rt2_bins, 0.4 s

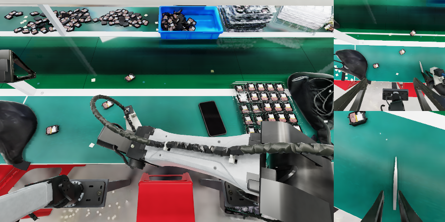R 199 104 46, 45 20 -87, 36 -93 -2, 29. L 268 362 309, 43 3 -90, 4 -100 -1, 93. Camera 57 -2 562, 42 -1 -91, 0 -100 1

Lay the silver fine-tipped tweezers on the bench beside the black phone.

0 128 128 128 129 128 128 178 128 128 128 128 128 128 0
